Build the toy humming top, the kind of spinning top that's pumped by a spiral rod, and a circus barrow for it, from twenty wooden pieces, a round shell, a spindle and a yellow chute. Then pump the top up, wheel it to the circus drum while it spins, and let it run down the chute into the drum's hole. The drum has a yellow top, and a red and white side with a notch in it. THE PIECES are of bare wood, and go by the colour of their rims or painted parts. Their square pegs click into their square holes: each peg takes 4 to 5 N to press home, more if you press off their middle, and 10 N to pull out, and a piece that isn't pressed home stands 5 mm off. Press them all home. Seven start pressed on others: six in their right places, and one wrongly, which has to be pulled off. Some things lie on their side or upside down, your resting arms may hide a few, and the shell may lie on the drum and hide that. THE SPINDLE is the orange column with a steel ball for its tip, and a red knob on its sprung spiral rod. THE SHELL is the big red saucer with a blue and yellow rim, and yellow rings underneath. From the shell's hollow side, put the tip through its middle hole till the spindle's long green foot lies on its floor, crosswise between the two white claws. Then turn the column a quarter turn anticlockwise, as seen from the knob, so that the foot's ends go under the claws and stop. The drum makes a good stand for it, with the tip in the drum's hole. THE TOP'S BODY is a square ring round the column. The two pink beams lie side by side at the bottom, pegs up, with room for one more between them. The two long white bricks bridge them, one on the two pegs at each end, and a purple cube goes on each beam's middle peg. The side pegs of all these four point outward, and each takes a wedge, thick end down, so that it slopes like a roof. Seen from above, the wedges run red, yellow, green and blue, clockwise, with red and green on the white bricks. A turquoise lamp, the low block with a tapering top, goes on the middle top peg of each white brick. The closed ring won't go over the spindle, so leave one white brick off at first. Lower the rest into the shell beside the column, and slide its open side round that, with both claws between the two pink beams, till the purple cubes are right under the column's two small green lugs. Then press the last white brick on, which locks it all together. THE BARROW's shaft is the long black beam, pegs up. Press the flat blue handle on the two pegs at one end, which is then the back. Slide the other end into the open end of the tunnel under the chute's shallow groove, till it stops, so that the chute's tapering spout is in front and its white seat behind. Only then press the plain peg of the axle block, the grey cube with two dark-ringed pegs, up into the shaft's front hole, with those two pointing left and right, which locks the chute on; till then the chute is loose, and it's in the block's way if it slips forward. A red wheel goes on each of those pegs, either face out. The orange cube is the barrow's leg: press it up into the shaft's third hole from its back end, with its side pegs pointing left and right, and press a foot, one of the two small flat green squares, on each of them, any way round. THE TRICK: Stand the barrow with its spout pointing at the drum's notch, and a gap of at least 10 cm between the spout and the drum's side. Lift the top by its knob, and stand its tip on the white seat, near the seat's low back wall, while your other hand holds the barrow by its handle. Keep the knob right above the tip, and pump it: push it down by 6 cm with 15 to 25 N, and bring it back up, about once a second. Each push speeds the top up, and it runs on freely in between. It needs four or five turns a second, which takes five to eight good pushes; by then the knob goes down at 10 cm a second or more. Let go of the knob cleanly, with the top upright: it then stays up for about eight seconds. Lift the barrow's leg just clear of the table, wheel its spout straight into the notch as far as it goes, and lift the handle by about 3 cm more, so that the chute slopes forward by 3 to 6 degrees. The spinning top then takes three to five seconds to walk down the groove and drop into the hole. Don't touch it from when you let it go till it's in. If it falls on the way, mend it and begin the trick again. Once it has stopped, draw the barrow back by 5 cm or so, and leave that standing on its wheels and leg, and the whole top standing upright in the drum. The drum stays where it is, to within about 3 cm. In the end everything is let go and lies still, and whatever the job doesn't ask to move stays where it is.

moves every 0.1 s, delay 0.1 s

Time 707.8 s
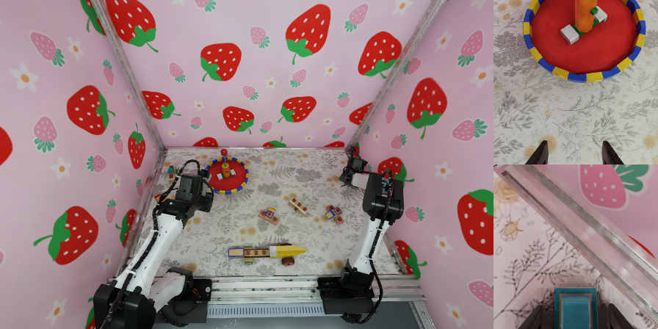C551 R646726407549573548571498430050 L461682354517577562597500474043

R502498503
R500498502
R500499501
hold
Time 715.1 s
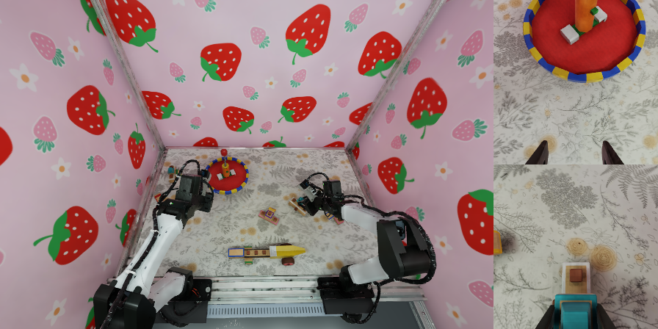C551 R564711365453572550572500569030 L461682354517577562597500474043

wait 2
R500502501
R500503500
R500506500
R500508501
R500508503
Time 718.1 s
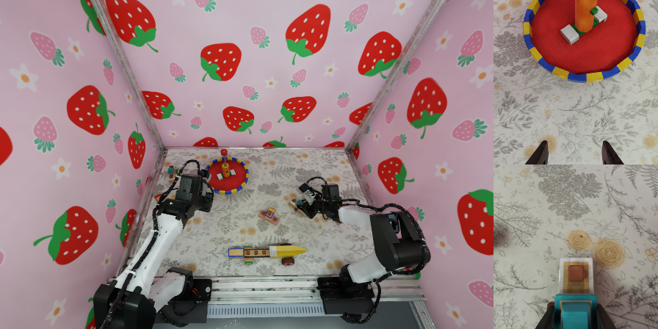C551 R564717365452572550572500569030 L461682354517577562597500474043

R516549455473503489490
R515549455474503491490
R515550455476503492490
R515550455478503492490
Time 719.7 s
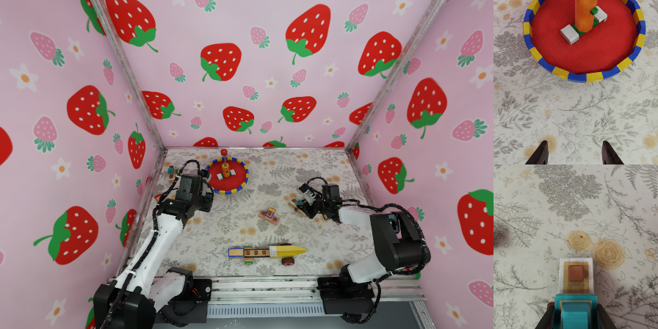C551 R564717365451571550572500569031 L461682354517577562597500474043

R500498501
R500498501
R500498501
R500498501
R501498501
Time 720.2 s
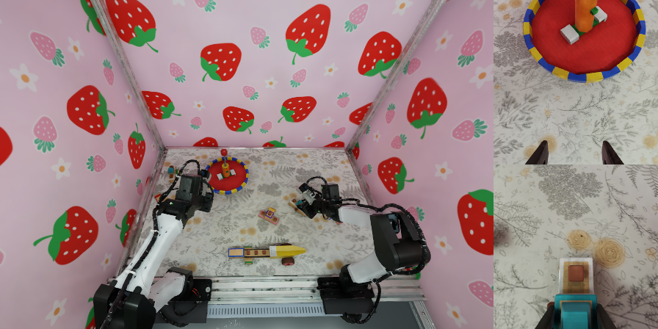C551 R564717365452572549572500569031 L461682354517577562597500474043

hold
hold
hold
hold
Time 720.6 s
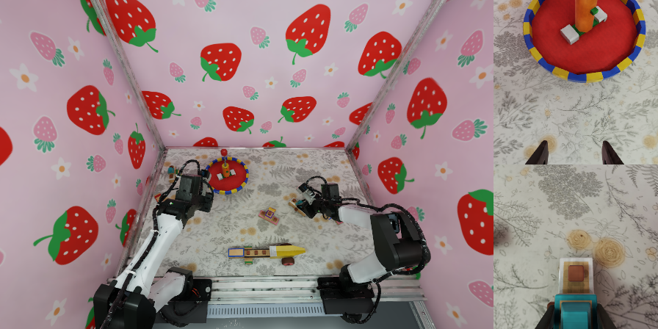C551 R564717365452573549572500569031 L461682354517577562597500474043

R500495499500504500490
R500491497500507500490
R501486494500513500490
R501482491500518500490
R503491490500518501490
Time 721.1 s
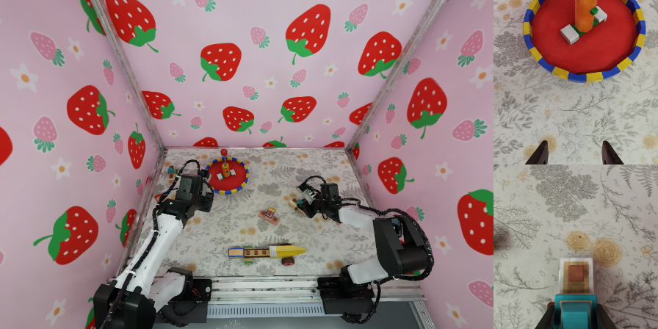C551 R564714364456573552576499565031 L461682354517577562597500474043

R505501490499517502490
R507511494498513502490
R505511499500509502490
R501506504503506502490
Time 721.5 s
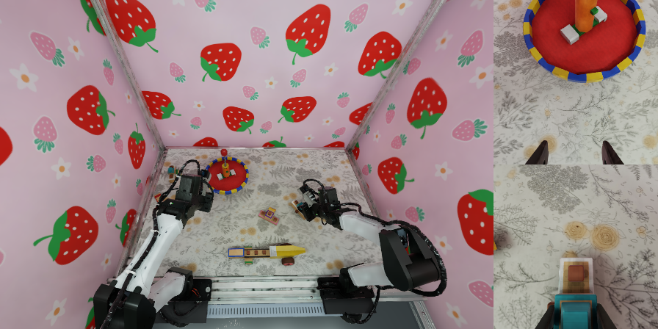C551 R565715360465576555584500554031 L461682354517577562597500474043

R499506505504503502490
R499506504503502502490
R499507503503502502490
R499507503503501502490
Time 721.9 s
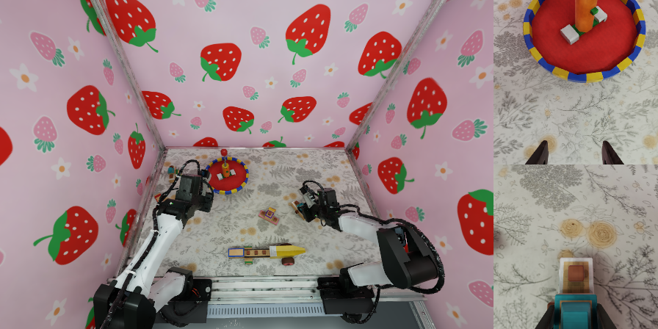C551 R565716361465575557585500552031 L461682354517577562597500474043

R499506503503501501490
R499504503
R499503502
R499503501
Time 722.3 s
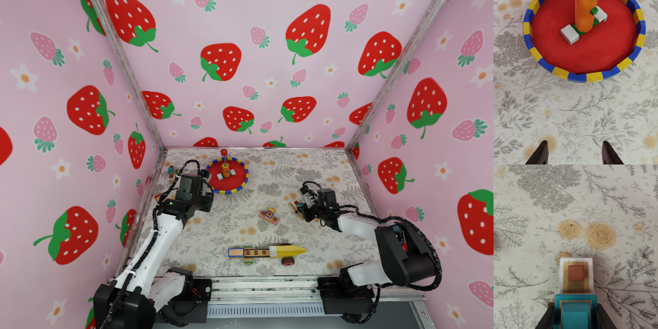C551 R565717361466574558586499552031 L461682354517577562597500474043

R499503501
R499503500
R499503500
R499502500
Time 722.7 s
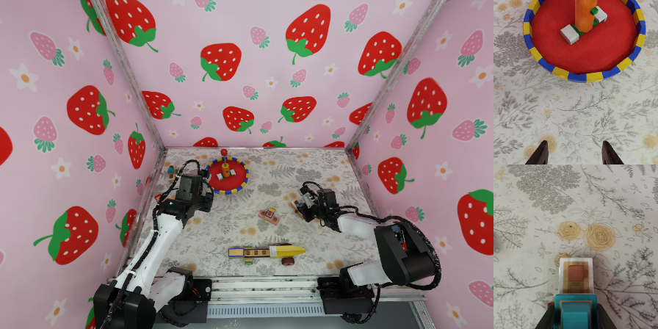C551 R565717362465573559586499552031 L461682354517577562597500474043

R499502499
R500502499
R500502498
R500502498
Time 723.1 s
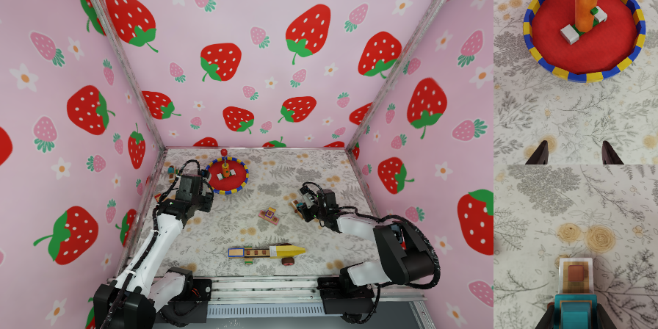C551 R565717362465572560586499551031 L461682354517577562597500474043

R500502498
R501502498
R501501498
R500502498
R500502498499500500514 L493506511501496500500
R500501498499500500514 L485513521503491500500
R500502498499500500513 L476520529505487500500
L471524532506485501500
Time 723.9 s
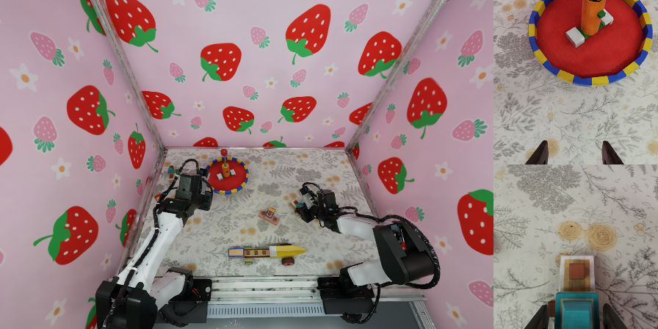C551 R565718361465573559586499551043 L458685357513576563598500479043

L469522533508484501500
R500498501 L477512528508488501500
R503493497 L474511526509487501500
R505488493 L470512525509486501500
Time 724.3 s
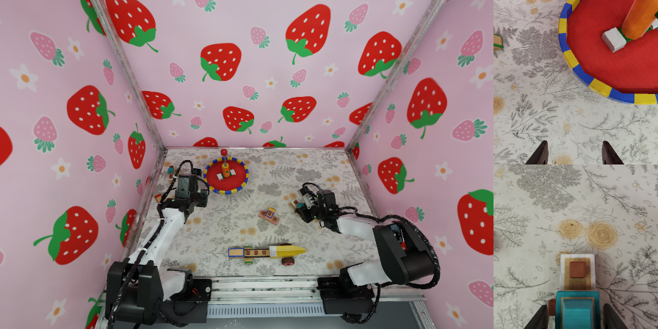C551 R565718361465573559586499551043 L451691364505574567599502490043

R507482490 L463519525509484501500
R506483492 L471516519507487501500
R507483492499500501500 L470514517508486501507
R507485490497501501500 L467512517510485501507
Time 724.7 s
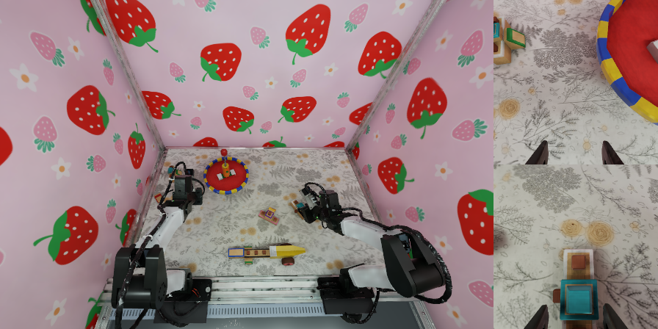C551 R566714359466573559586500551043 L441698370495571570600503504046

R507480490496501502500 L459517517510483502500
R504479495 L468514512508486502500
R503479501496503504500 L468512510509486502500
R502482504493505506500 L465510509511485502500
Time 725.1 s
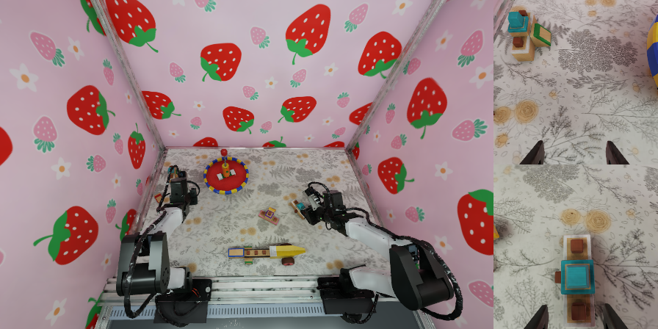C551 R568712355467576556587502549043 L432704372486568572599503516050

R502481506491507507500 L456515507511483502500
R501485505493506506500 L467512505508486502500
R500490503491506506493 L467508503509486502500
R501493502489507507493 L465506502511485503500
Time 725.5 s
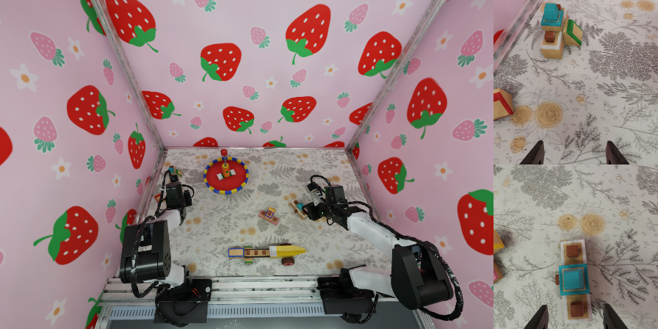C551 R569708356467579552590510543041 L422710374475563573595503530050

R501491504488509507495 L456513497511483503500
R501490505492507506500 L467511496508486502500
R500490504491507506500 L468508496509487503500
R501491503489508507500 L465504497511486503500
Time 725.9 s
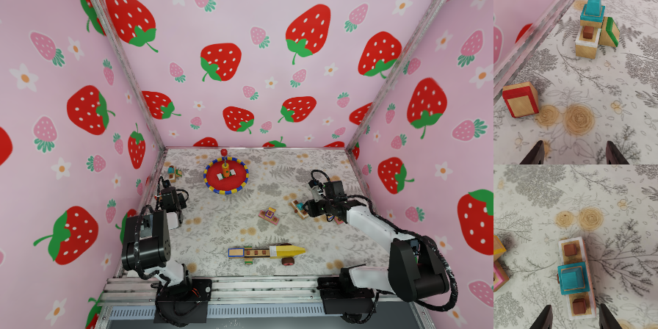C551 R569707357467582546592517535037 L412715372465560572591503542050

R501490505488509507500 L461509493510484503500
R501490506486511508500 L464511493508486503500
R501491505483513509500 L470508498508489503500
R501492504481515509500 L479501502508492503500
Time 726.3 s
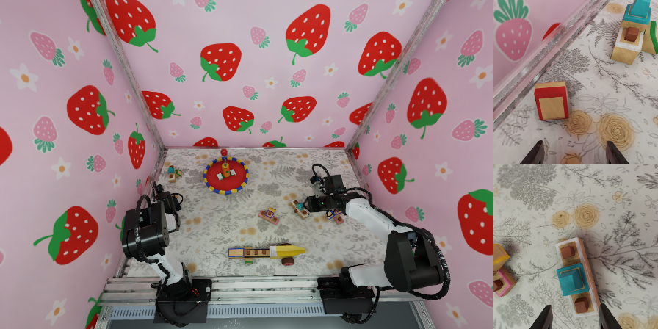C551 R570706359467586539594525524037 L402720370455556570585502553050

R501492503480516509500 L487497502506494502500
R501492501480517508500 L493493502505496502500
R502493500479517508500 L494493501504497502500
R502494499479517508500 L495495501503497502500
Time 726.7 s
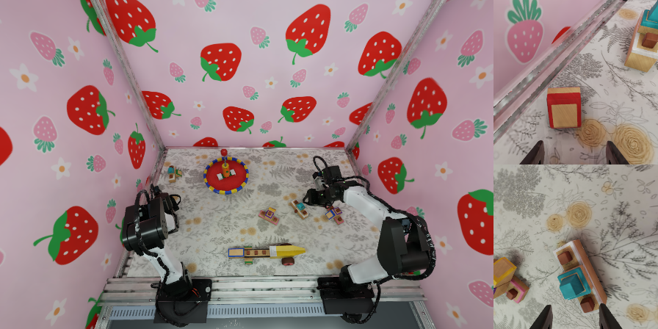C551 R570705362467590527594534501037 L399721370452553570583501556050

R503495499478518508500 L495496500503497502500
R502495498478518507500 L496497500502498501500
R502494498478518507500 L498500499
R502494497478518506500 L499502498
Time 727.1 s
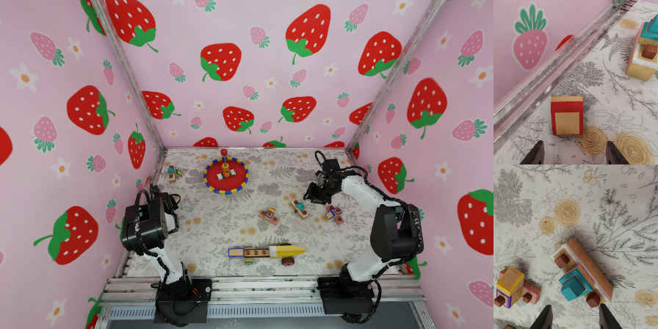C551 R571704364466593515590537477037 L398719371450550571582500557050

R502495496478518506500 L500503498
R502495495477518505500 L500503498
R501496495477518505500 L501503498
R501496494477519505500 L501503498
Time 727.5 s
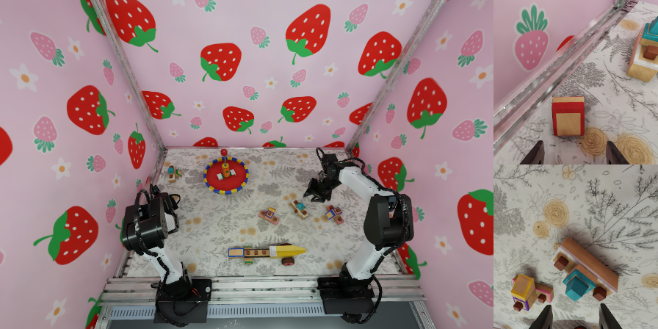C551 R571704366465594504583533456037 L398719371450550571582500558050

R502496493477519504500 L500502498
R502496492476519504500
R501496492476519503500
R500497491476519503500
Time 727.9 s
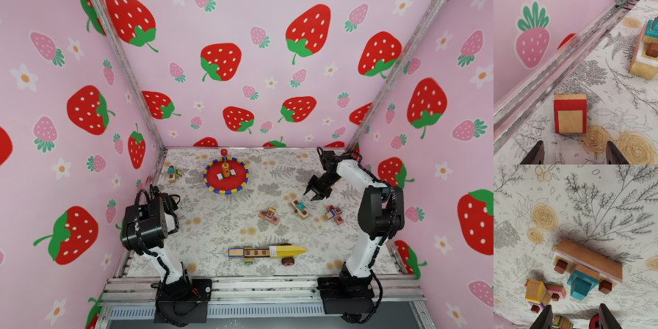C551 R572705368463593493573525436037 L398720370450550570581501558050

R500498489475519503500
R499500489476518502500
R499501489477517502500
R498499488482513502500
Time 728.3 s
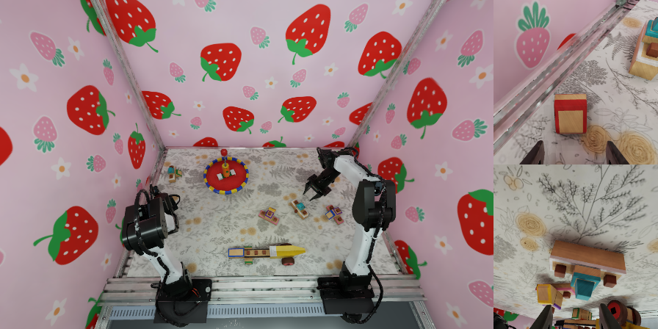C551 R572707368461590482561511421037 L398720370450550570581501558050

R498498488486509502500
R498498488489507502500
R497500490490506502500
R497502490491505502500
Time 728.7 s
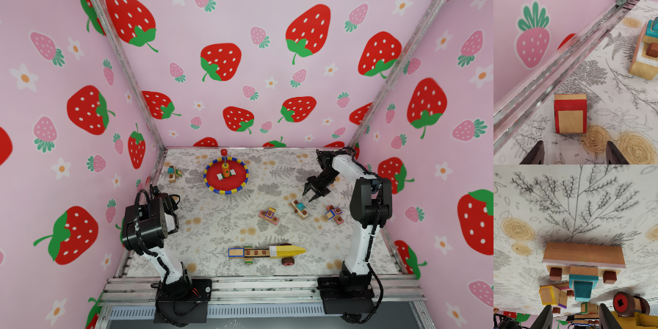C551 R571708367459589479555505416037 L398720370450550570581501558050

R498501490492503502500
R498499491493502502500
R499499491494501502500
R499498491494501502500
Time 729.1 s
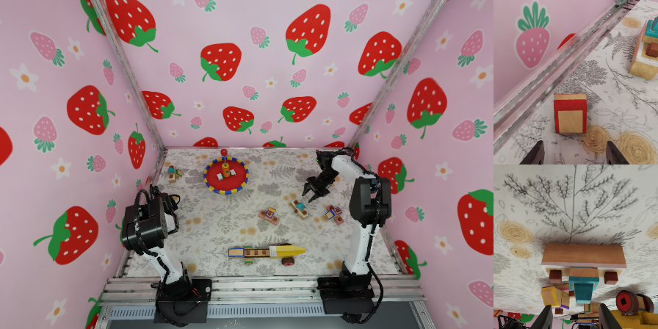C551 R571709367459588478553503415037 L398720370450550570582501558050

R499498491494501502500
R499498491494501502500
R499498492495501502500
R500497494496500501500
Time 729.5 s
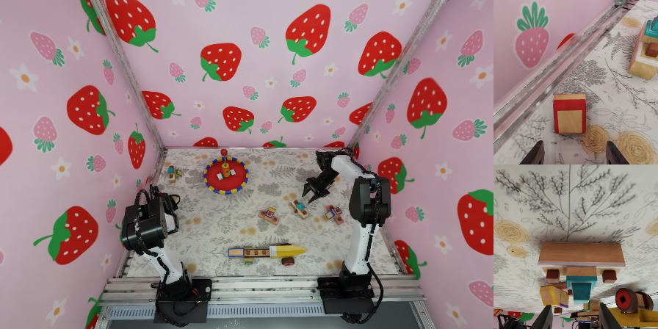C551 R570709365458587475552501415037 L398720370450550571582500558050

R500497496
R501498499
hold
R501499502
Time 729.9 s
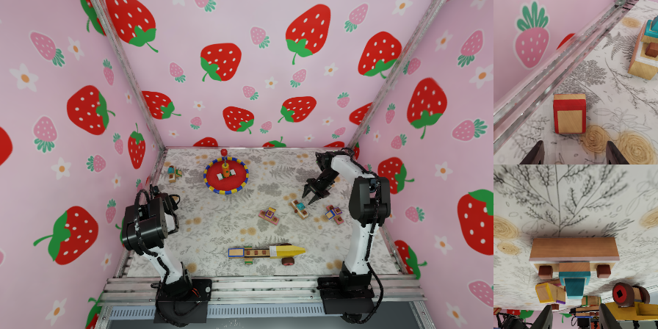C551 R570708364457586473552499415037 L398720370450550571582500558050

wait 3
R499505500501500501500 L494503505500499500500
R498509499 L488507509
R497512498500500502500 L484510515501498500500
R497514497499500503500 L482508521
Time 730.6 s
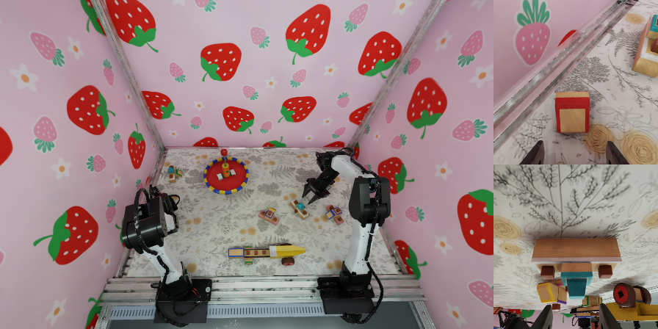C551 R570709364456586473552500415037 L396723370450553568581501559050

R497512498 L487501520504500502500
R495514497 L490496518504500502500
R494515496 L492494515504500502500
R493515496 L492495514504501502500
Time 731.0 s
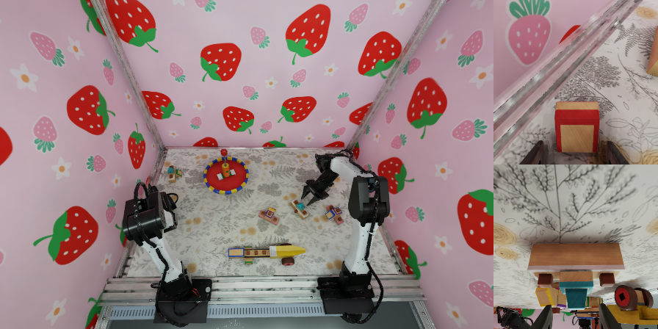C551 R569712364455585472552500414037 L393726374449553568580500559050

R493514497 L493497512503501502500
R494511498 L494497510503500502500
R493511497 L495496509502500502500
R492511496 L496496508
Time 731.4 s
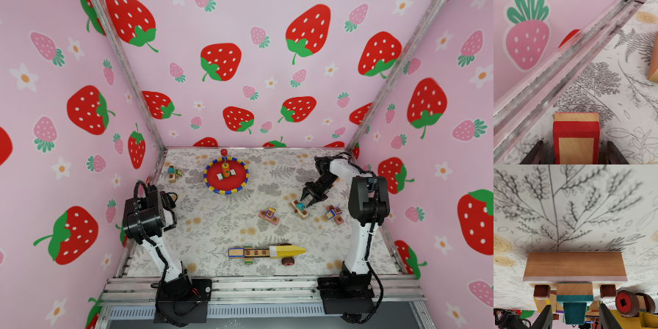C551 R569714363454585473552501414037 L393726375449552569581500559050

R491512495 L496496508
R492511496 L496496507
R494508497 L496497506
R495506497 L498498503
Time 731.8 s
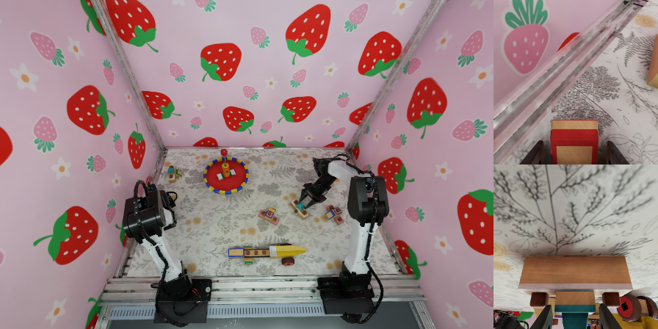C551 R568716363454585473552501415037 L392725376449551569581500559050

R496505497 L498498502
R496505496 L499498501
R496505496 L499498501
R496504497
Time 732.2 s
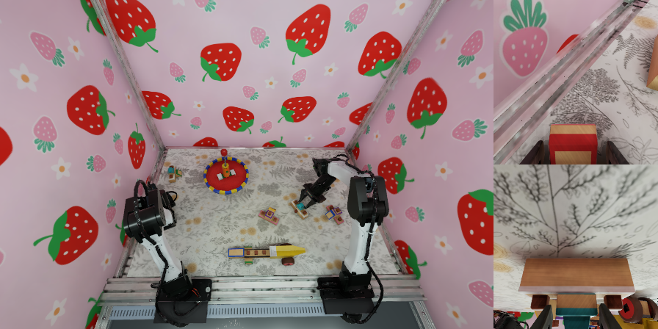C551 R567717362454585473552500414037 L392725377449550570581500559050

R498502499
hold
hold
hold
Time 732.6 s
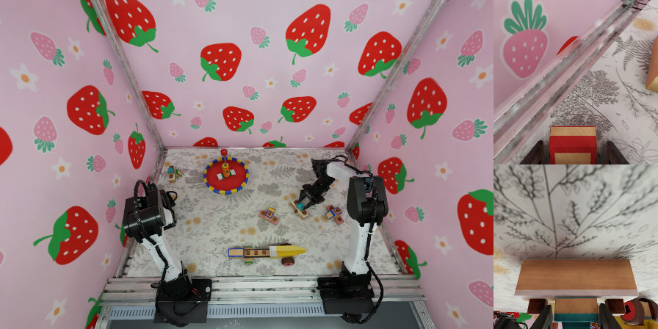C551 R567717362454585473552501414037 L392725377449550570581500559050

hold
R500500499500500500463 L499500500500500500460
R500500499500500500463 L499500500500500500460
R500500500500500500470 L499500500500500500469
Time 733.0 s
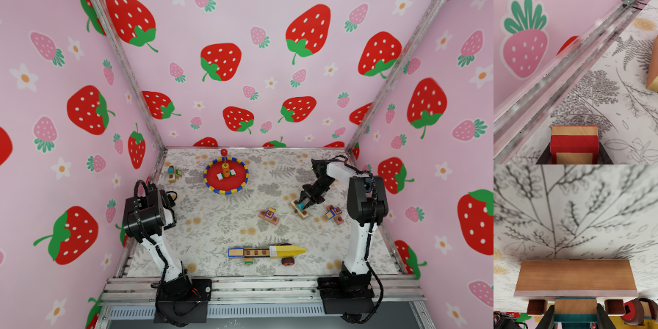C551 R567718362454585473552500414030 L392725377449550570581500559031

R500500500500500500470 L500500500500500500470
R500500500500500500470 L500500500500500500470
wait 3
R498491499502501501490 L500493500
R497482498503502502490 L500486500
R489474494507505507490 L501473503
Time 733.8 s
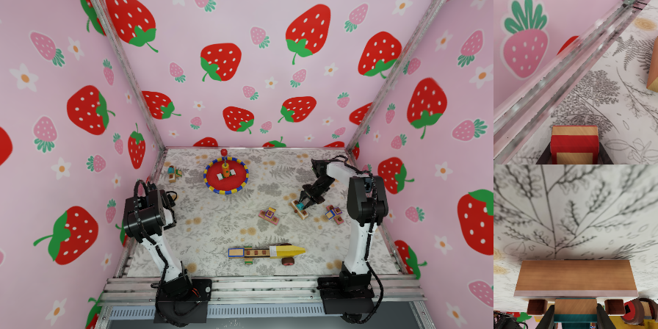C551 R566717362454584473551500414030 L392725377449550570581500559031

R481466491512507511490 L502460507500502501490
R477461490516507514490 L511453511499505501490
R475461495517507515490 L521457511497507501490
R475465498517506516490 L529467509494509500490
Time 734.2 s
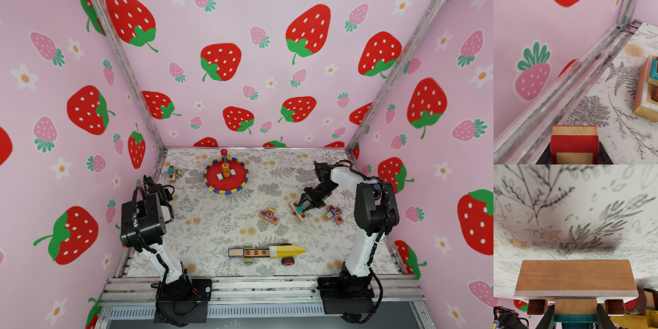C551 R563712356446582481546509412030 L391712380448546572581500558031

R481475503513505512490 L527484504493508499490
R481475500513504513490 L530488502492509500490
R480473498514503514490 L535487502492510501490
R478469491515503515490 L544480506493513502490
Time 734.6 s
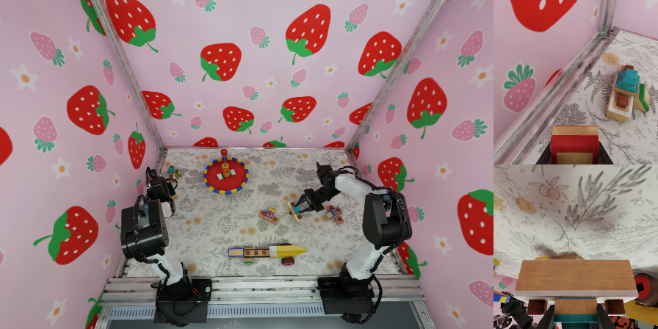C551 R558707352437577491540521411030 L398706383454549574586503552031

R481471497513502513490 L534479505496511502490
R480471497514502513490 L533481503496511502490
R479473495513502514490 L537486501495512503490
R477472487513501515490 L546486502494514503490
